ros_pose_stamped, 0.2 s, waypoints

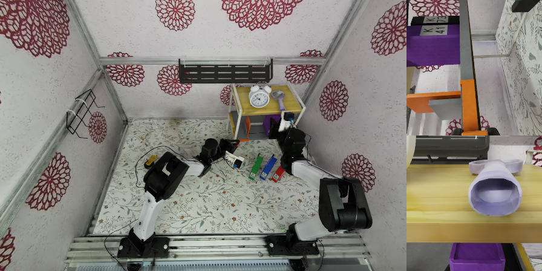R 473 -288 273, 100 4 1, 4 -100 0, 34. L 426 -113 158, 53 -84 -9, -4 8 -100, 18. Camera -122 64 880, 64 -1 -77, -2 -100 0
right_pose: {position: {x: 0.4728, y: -0.2884, z: 0.2735}, orientation: {x: -0.705, y: -0.017, z: -0.709, w: 0.015}}
right_gripper: {position: 0.0339}
left_pose: {position: {x: 0.4258, y: -0.1130, z: 0.1577}, orientation: {x: -0.201, y: 0.711, z: -0.647, w: 0.190}}
left_gripper: {position: 0.0177}

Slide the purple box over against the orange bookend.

right_pose: {position: {x: 0.4624, y: -0.2801, z: 0.2775}, orientation: {x: -0.709, y: -0.011, z: -0.705, w: 0.009}}
right_gripper: {position: 0.0228}
left_pose: {position: {x: 0.4258, y: -0.1131, z: 0.1576}, orientation: {x: -0.200, y: 0.711, z: -0.647, w: 0.190}}
left_gripper: {position: 0.0030}
